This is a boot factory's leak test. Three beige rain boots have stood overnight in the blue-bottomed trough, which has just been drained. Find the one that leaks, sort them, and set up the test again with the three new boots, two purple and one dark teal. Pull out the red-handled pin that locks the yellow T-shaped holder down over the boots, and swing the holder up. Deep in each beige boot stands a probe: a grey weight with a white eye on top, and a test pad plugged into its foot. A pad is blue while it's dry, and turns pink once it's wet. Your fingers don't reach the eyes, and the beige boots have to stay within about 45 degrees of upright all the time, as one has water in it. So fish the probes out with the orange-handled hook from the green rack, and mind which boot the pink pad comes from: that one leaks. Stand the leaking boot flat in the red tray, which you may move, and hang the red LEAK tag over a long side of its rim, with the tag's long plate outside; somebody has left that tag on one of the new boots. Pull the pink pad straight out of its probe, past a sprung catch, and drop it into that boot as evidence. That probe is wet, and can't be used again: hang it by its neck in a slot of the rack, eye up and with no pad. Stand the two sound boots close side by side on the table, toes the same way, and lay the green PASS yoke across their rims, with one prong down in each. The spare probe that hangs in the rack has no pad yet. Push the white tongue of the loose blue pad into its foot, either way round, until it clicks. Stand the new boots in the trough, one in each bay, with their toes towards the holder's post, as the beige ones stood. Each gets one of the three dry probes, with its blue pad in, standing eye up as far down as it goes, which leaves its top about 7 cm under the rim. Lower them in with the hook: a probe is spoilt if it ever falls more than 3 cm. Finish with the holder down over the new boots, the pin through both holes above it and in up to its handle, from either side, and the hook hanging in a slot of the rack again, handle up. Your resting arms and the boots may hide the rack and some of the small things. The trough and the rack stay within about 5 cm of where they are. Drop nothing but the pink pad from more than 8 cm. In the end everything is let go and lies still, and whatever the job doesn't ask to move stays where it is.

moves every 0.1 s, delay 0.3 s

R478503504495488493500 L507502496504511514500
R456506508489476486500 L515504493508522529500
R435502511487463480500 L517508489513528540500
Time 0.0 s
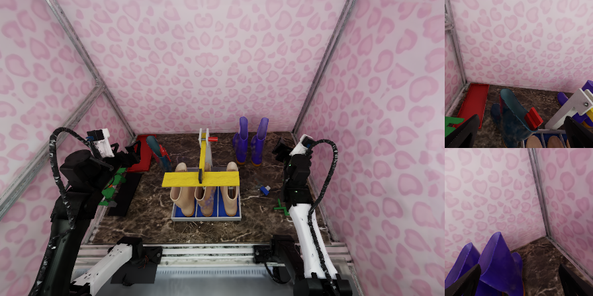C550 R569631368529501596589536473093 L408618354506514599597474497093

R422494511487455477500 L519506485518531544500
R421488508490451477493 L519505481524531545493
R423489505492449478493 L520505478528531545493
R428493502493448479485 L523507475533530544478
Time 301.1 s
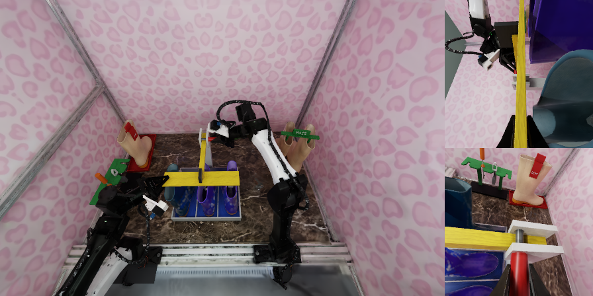C550 R479639378412544517507475597023 L444646334583496555505600499013

R520500497497502497500 L466493506498484500510
R534497489494501496500 L467486507500484500508
R542488492497502496500 L477487506501487501505
R546483499500504497500 L485489505501491501500
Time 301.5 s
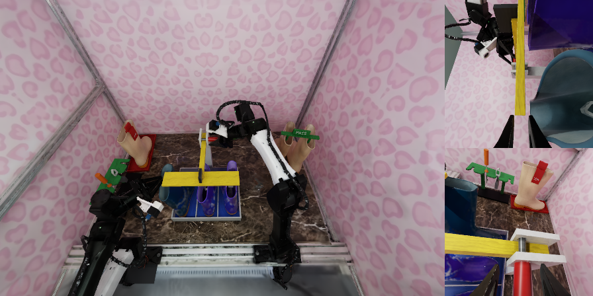C550 R477637376410542515504474597049 L436646334577498563505600497018

R533491499500503497500 L492482503506494502500
R520502497498502496500 L493477503509494502500
R511512497496501495500 L493474503511495502500
R508512498496501496500 L493473503511494502500
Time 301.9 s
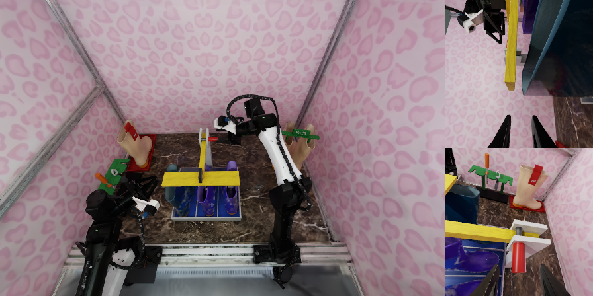C550 R487630376410540517506472596049 L431649335572503570507599488024

R508511499497502496500 L494474502511495502500
R508511500497502496500 L495480502509496502500
R507510501497502496500 L497488501506498502500
R506509501497502497500 L498495501503499501500
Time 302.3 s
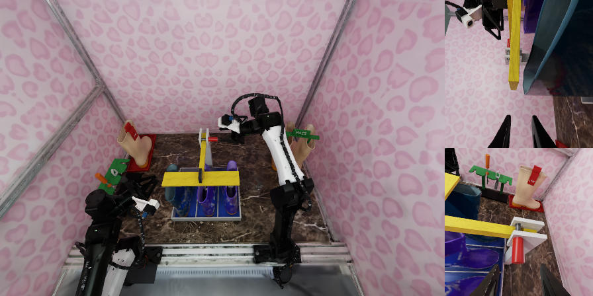C550 R489629375410541517506472596049 L430647335571502571507599490024

R505508502498502497500 L499498501
R504506504499502498500
R503505503
R501503502 L500502500
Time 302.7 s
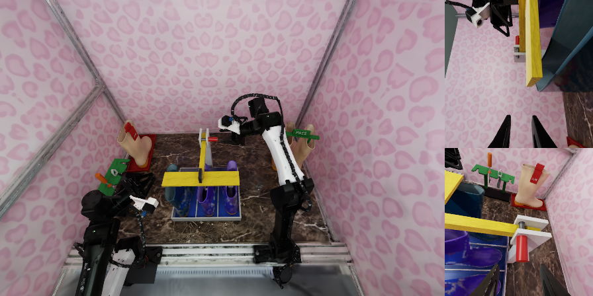C550 R490630374411542516505474597049 L429643335569498572505600497024

R500502502 L500502500
L500502500
L501502500
L501502500
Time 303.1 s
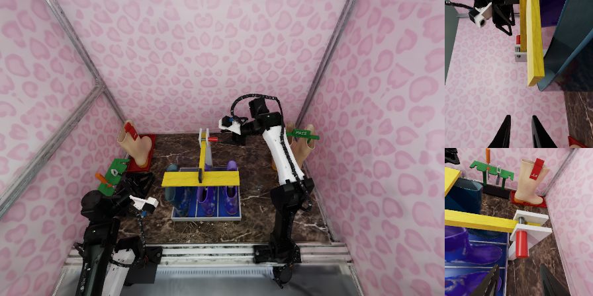C550 R491632375412544517506475597049 L429642335569498573505600498024

L500502500
L500502500
L500502500
L500502500
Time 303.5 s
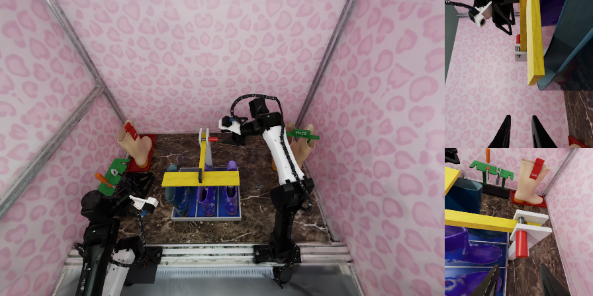C550 R491632375412544517506475597049 L429642336569498573505600498024

L501502500
hold
hold
hold
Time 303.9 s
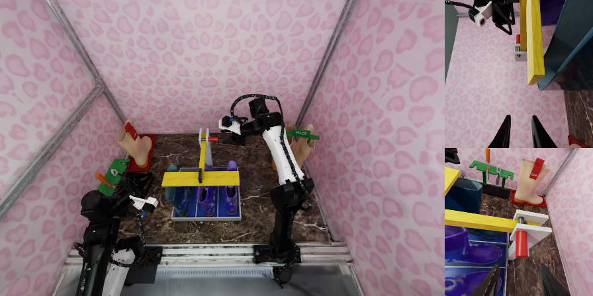C550 R491632375412544517506475597049 L429642336568498573505600498024

hold
hold
hold
hold
